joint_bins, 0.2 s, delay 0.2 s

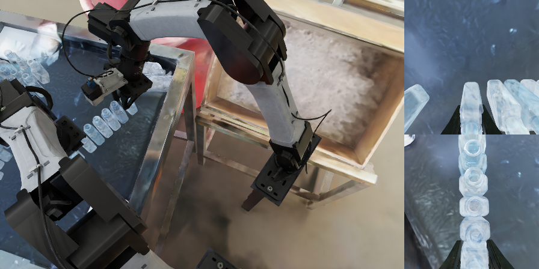R joints 6 120 89 -51 -29 -74, 413 -63 66, 7 50 -87, 99 -14 0, 32. L joints -11 121 94 -54 0 -5, 432 106 58, 16 -3 -99, -11 -99 1, 22. Camera 44 108 732, 22 -30 -93, -81 -59 0

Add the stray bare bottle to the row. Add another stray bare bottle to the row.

127 127 127 129 128 129 161 128 128 128 128 128 128 101
